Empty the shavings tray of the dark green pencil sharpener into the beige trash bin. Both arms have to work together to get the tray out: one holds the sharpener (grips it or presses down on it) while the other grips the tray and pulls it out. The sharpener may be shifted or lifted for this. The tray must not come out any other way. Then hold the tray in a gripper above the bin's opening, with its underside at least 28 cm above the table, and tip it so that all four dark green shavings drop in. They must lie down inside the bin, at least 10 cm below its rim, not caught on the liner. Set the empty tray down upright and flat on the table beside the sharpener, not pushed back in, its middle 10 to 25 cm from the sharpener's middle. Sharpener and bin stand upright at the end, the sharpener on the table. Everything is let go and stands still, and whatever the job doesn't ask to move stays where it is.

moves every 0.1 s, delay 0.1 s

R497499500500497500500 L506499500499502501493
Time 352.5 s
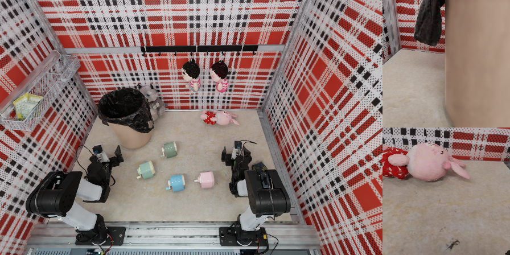C550 R551698384508522597600493493094 L391694381484508598598492516094

R493499500500494500500 L511497499499504502493
R484497499499487500500 L525493498498510505493
R477495499499481500500 L537487497497515507500
R481493499500484500500 L530491497497513506500
R478491499501482500500 L533494497495514508500
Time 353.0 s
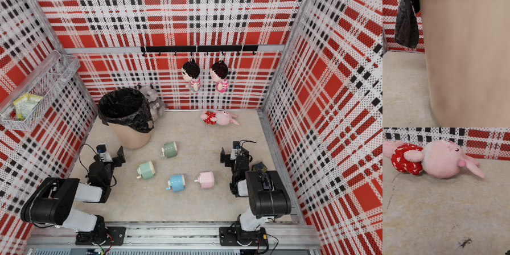C550 R547699383496524597600493506094 L399690380495508600600496505084

R475490500501479501500 L536498498493515509500
R478489501501481501500 L534495499494514508500
R475486501502479501500 L538489500496516508500
R472485501502477500500 L539488500495517509500
R475486500502479500500 L536491500495515508500
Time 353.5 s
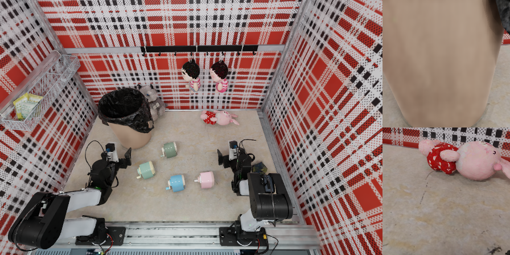C550 R540698383477526594597495525094 L410690378510515598599504489084

R474486500502478500500 L538489499496516509500
R473486499501477501500 L540490498495517510500
R476487499502480501500 L535490498496515508500
R474487498501477501500 L537486498496517509500
R471489496501475501500 L539487498496519510500
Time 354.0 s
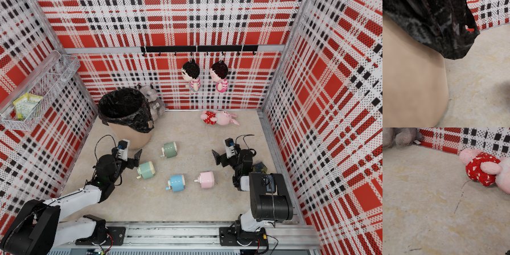C550 R531695383453525585587496549094 L426687376529524593594512467084

R468489496500472501500 L539489499495522511500
R466492495499470501500 L535491499495524511500
R465495493498469501500 L528498499494524511500
R464496491497468501500 L526504499493525512500
R464496490497468501500 L523507499493526512500
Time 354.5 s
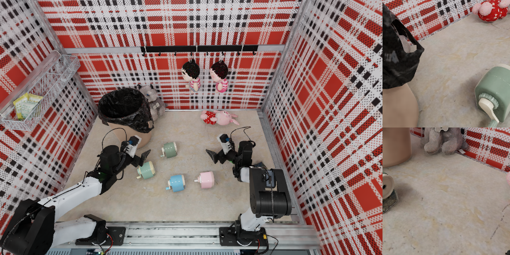C550 R521691383431524568569496572094 L437684376547534581581519445084

R464495488497468501500 L522505499494526511500
R463496486497467501500 L521502499495525510500
R465497485496469502500 L519501498496522509500
R473499485496476502500 L514500497497517506500
R478500484495479502500 L511500497497514505500
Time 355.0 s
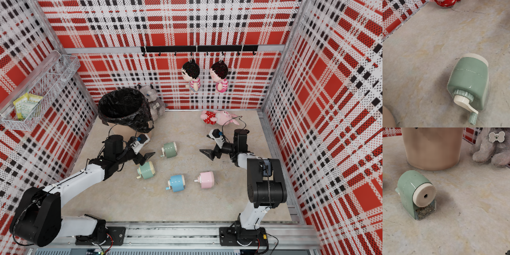C550 R509689384411525538538496592094 L445687377563548562559523423084

R481500485496481502500 L509499498498512504500
R482498489496482502500 L508497500499511503500
R483498489496484502500 L507496501499509502500
R488499488496488503500 L505495501500507501500
R489498488496489503500 L506495501499508502500
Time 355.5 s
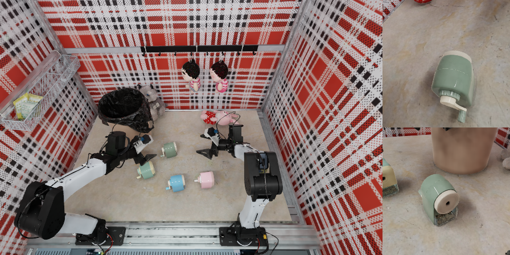C550 R504688382406526523523497597094 L447689376566553553549523416084

R488498489496489503500 L507495502499510503500
R489496492497490503500 L507494503500508502500
R491496492497492503500 L506495502500508502500
R494497491497494503500 L505496500499508501500
R495497492497495503500 L505496501499507501500
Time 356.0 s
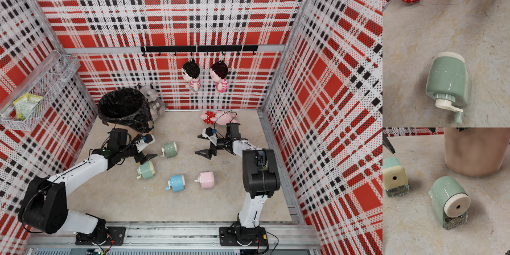C550 R502689381405526516516498599094 L448689376568556548543523412084

R495496494497496503500 L505495501500506500500
R495496495497496503500 L504495500500504500500
R495495495498496503500 L503494501500503499500
R495495495498496503500 L503493502501503499500
R495495496498496504500 L503492503501503499500
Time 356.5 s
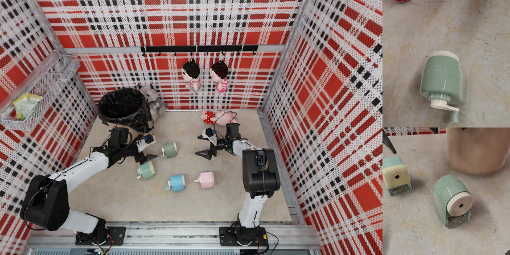C550 R502689381405527516516498599094 L449689375569558544539522411084

R495495496498496504500 L503492503501503499500
R495495496498496504500 L503492503
R495495496498496503500 L503493503
R496495496498497503500 L503493503
R496495496498497503500 L503493503
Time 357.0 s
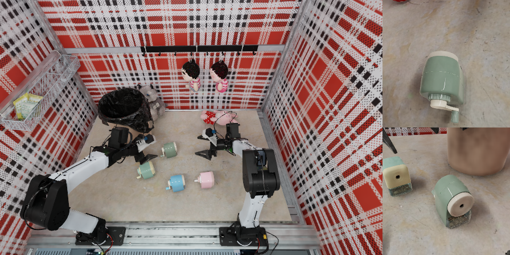C550 R502689380405527515515498599094 L449689375569558544538522410084

R496496496497497503500 L503493503
R496496496498497503500 L503492503
R496496496498497503500 L503492503
R496496496497497503500 L503493503
R496496496497497503500 L509496507498501500500
R495496496497497503500 L515500511495501502500
R496496496497497503500 L524507518491500505500
R496496496498497503500 L530513521487498508500
R496496496498497503500 L524514517487497508500
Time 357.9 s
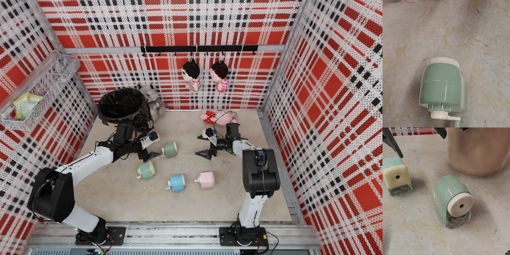C550 R502689380405527515515498599094 L455691380567564538536518408084

R496496496498497503500 L522517517485496509500
R496496496498497503500 L522519517484495510500
R496496496498497503500 L520517517485495509500
R496496496498497503500 L516523511485496509500
R496497497498497502500 L510528508485496510500
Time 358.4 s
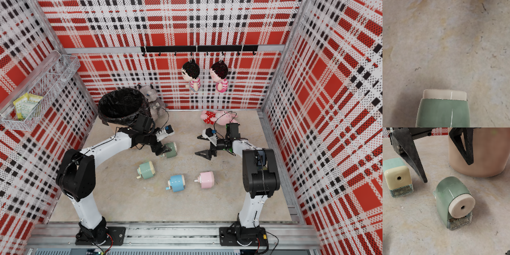C550 R501688380404525514514499599094 L466698387559576529537507407084

R498498498498498502500 L502533506487497509500
L496537503489498507500
L492534498492498505500
L493528499494499504500
L495522499497499503500
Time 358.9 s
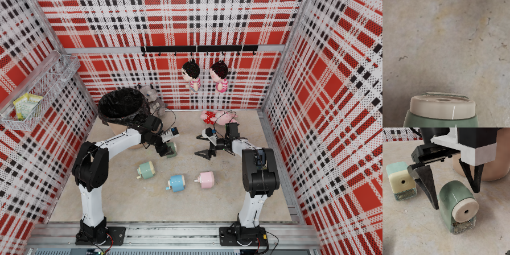C550 R501688380404524512513500599094 L466709389552583521538499408084

L495520500497499502500
L496515500498499501493
L497511501499500501493
L497509501499500501486
L497508501499500501486
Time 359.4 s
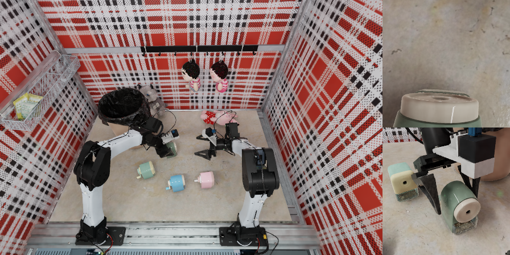C550 R501688379404524512512501599094 L466711388551584520538499408075

L497508501499499501486
L497509500498500501486
L497509500498500501486
L497509499498500501486
L497509499498500501493
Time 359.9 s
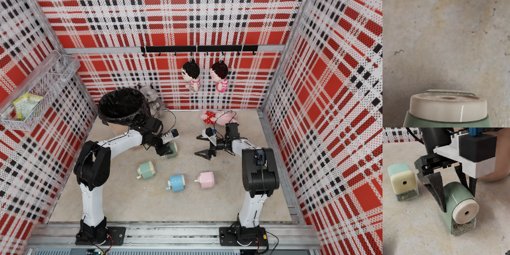C550 R501688379404524512512501599094 L466711389551583521538499408059

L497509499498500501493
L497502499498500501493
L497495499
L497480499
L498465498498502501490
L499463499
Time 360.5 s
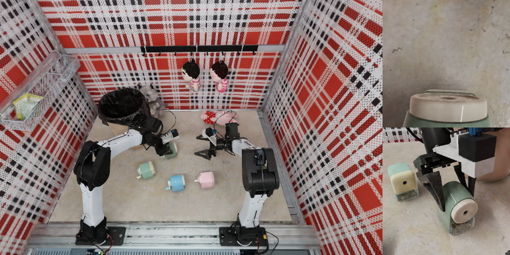C550 R501688379404524512512501599094 L465710388550585518538497408058

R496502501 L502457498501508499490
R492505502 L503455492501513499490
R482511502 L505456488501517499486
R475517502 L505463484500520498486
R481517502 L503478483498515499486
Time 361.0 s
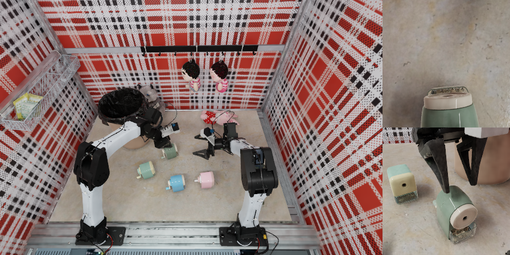C550 R496689379403522509509499600094 L467695389552584515526501403039

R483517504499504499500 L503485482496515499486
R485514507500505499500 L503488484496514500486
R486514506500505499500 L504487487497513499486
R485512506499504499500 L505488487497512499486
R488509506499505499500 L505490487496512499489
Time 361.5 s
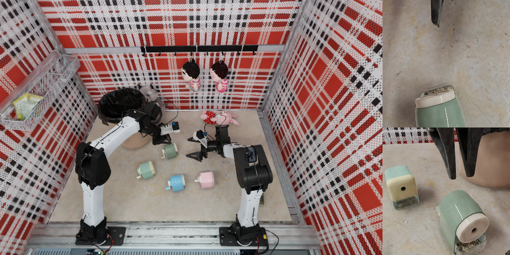C550 R489693380403521508509500600094 L467690385553584507512501401012

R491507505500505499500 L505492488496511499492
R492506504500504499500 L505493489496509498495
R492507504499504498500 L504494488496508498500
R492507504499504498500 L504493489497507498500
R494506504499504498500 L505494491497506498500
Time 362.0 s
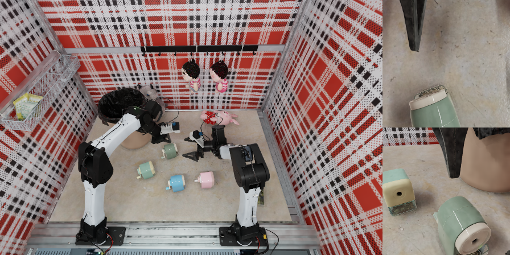C550 R485694380403521508509500600094 L468688384553585501503500400000

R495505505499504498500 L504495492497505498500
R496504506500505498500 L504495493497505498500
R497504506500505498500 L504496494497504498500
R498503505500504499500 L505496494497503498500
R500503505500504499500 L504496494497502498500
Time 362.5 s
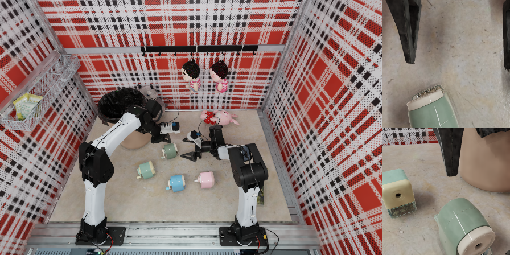C550 R483694380403521509509501600094 L468687383553585500500500400000

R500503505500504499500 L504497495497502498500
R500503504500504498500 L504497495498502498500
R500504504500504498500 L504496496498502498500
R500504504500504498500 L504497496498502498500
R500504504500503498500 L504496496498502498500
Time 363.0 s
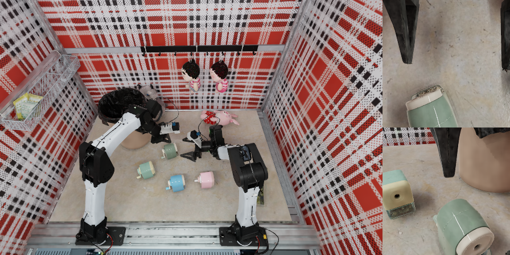C550 R483694381403521509510501600094 L468687383553585499500499400000

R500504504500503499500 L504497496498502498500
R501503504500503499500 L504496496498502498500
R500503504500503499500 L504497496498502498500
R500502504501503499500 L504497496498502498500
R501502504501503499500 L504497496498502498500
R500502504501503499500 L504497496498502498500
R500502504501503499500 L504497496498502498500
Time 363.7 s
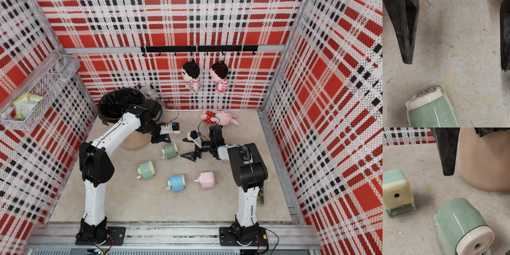C550 R483694381403521509510501600094 L468687383553585499500499400000

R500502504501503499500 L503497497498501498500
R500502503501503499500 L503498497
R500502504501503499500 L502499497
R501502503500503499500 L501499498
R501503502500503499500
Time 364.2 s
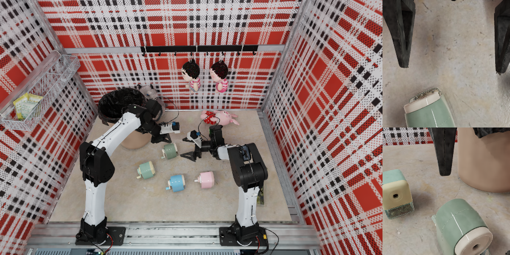C550 R483694381403521510510500600094 L468686382554584498499498400000

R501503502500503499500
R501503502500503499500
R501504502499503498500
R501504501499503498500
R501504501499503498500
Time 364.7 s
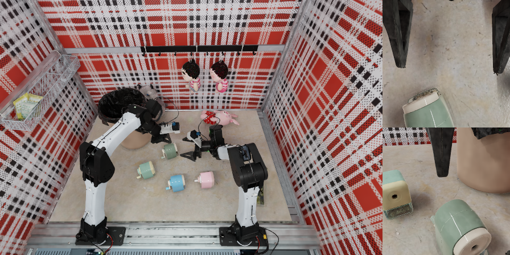C550 R483694381403521510510500599094 L468686382554584497499497400000

R501504501499502499500
R501503501 L501502502500498500540
R500504501 L500504503500496500540
R501504501 L500509506500491500540
R501503501 L500514509500487500540
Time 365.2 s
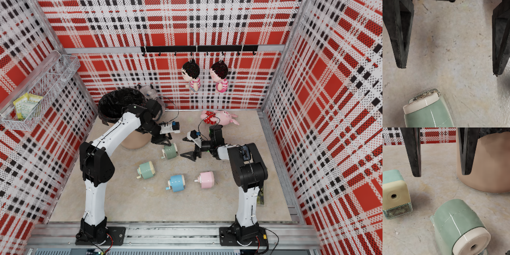C550 R483694381403521510511500599094 L469687383555584498501497400046

R501503501 L499516511500483500540
R501503501 L499509514503482500524
R500503501 L498503517506481500508
R501503501 L498498519507480500500
R501503500 L497498519508480500500
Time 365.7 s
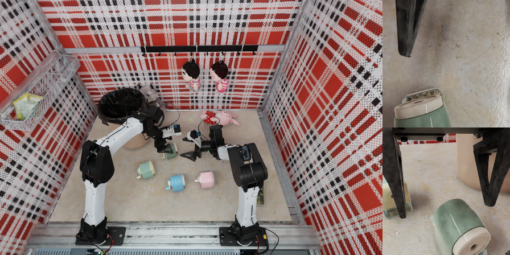C550 R483694381403521510511500599094 L469697384553585501517491402089

R500503501 L497500519508481500500
R501503501 L495506515507484501500
R501503501 L494509513507488500500
R501503501 L493512510507492500500
R500503501 L493512508507494500500
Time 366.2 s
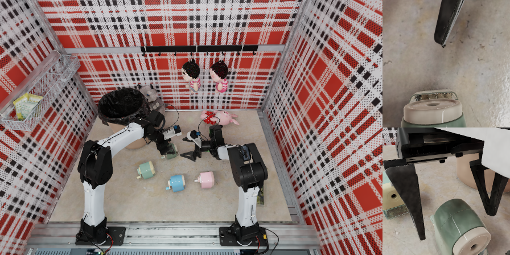C550 R483694381403521510511500599094 L468706386551585510533491406089

R501503501 L494504509508496500500
R501503500 L494502509508496500500
R500503500 L494501509508497500500
R500503500 L493503507507497500500
R500503500 L493500507507497500500
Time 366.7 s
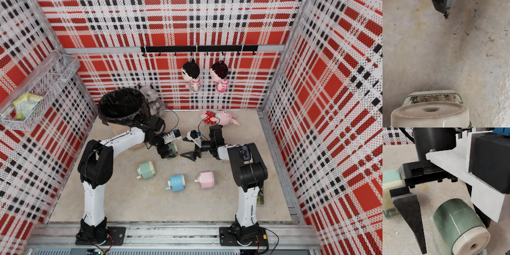C550 R483694382403521511511500599094 L468712386552585512534492406089

R500503500 L493499507506497501500
R500503500 L492498507506497501500
R500503499 L492499507506497501500
R500502499 L491501505505497501500
R500502499 L491501506505497501500
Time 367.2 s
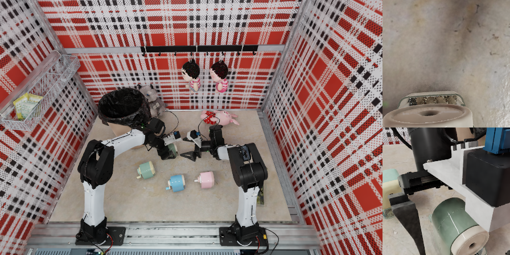C550 R483695382403522512512500599094 L468715386552584513534493406089

L491500506505497501500
L491498507505497501493
L491497506505497501493
L492496506505497501486
L492496506504497501486
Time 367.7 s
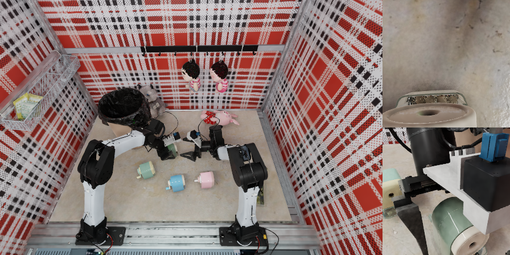C550 R483695382403522512512500599094 L468716386552584513534494406080

L492495506504497501486
L492495505504497501486
L493495505504497501486
L493495504504498502486
L493495504504498502486
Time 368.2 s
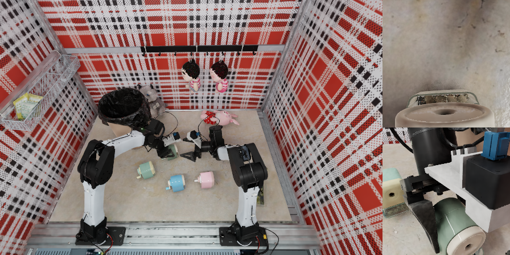C550 R483695382403522512512501599094 L468716386552584514535494406058

L493495504504498502493
L493495504504497502493
L493495504504497502493
L493495504504497502490
L493495504504498502490
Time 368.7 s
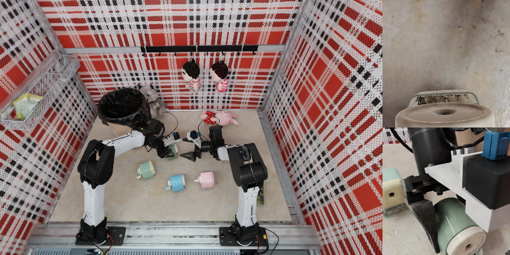C550 R483695382403522512512501599094 L468716386552584514535494406058

L492495504504498502490
L493495504504498502490
L493495504504498502490
L493495504504497502490
L493495504504497502490
L493495504504498502490
L493495504504498502490
L493496504503498502490
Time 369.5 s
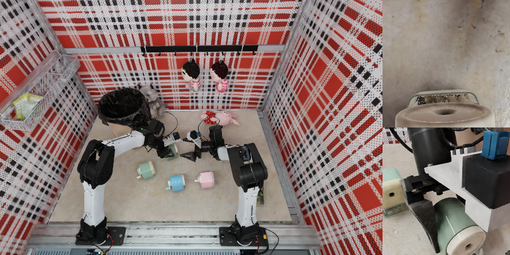C550 R483695382403522512512501599094 L467716386552584514535494406058

L493495504503498502490
L493495504503498502490
L493490504503498502490
L493485504503498502490
L493472504503498502490
L493459504504498501490
R501500499 L497450502504503499490
R501499499 L500444501506507497490
R502499497 L504448496506514494490
R502498496 L506456489504520492490
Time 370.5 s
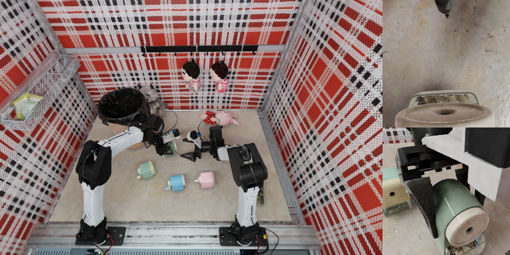C550 R483696381403522512512501599094 L467706386552585512530495405058

R503497495 L507464485502523491490
R503494496 L508467484502523491490
R503492498503501501500 L506476488501517493490
R503490498503500502500 L506484488500515494490
R503488498504500502500 L505489489499514495490
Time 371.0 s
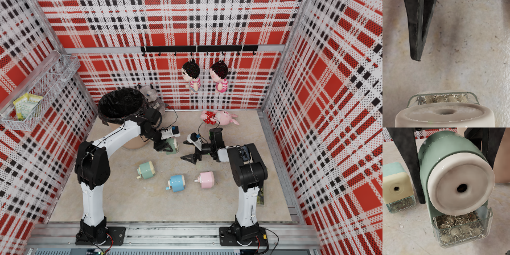C550 R483698379403523511512504599094 L469696382559581501508495400058

R503486499504500502500 L505491491499512495490
R503486499504500502500 L504491492499512495490
R503485499504500502500 L504491492499511495490
R503485499504500502500 L504491493499510495490
R503484500504500502500 L504492494499509495490
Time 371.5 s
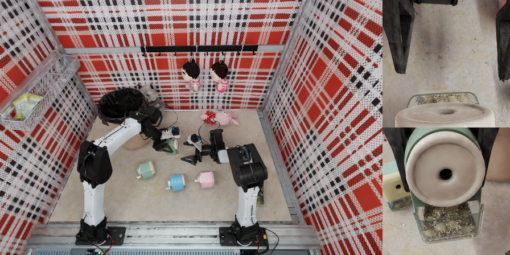C550 R484699378403523511512504599094 L470694380561579493496495400058

R503484501504500502500 L504492494499508495490
R503485501504500502500 L503493495499507495490
R503485501503500502500 L503494496499506496490
R503485500503500502500 L502495497499504496490
R502485500503500502500 L502496499499502496490
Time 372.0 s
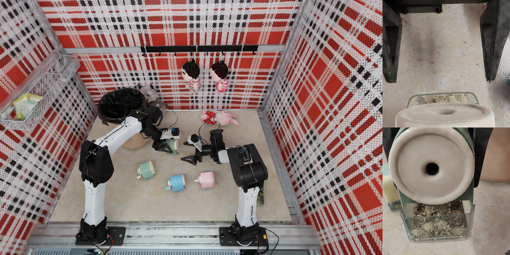C550 R484698378403522511513504599094 L471692378562578488488495401058

R502485500504500502500 L502496499498502497490
R502485501504500502500 L502497499498501497490
R503485501504500501500 L502497500499501497490
R503485501504500501500 L501497500499501497490
R503485501504500501500 L501497500499501497490
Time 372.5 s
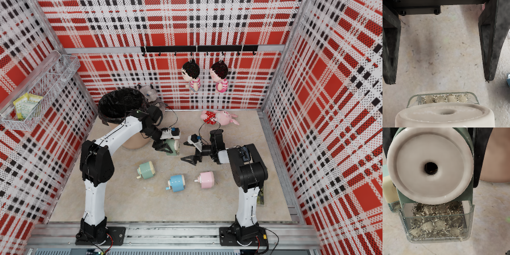C550 R484698378403522512513504599094 L471692378562578488487495401058

R503486501503500501500 L502497499499501497490
R503487501503500501500 L502497500499501497490
R503487501503500501500 L501497500499501497490
R503487501503500501500 L501497500499501497490
R503487501503500501500 L501497500499501497490
R502487501503500501500 L502497500498500497490
R502489500 L502497500498500497490
R501493500 L501497500499500497490
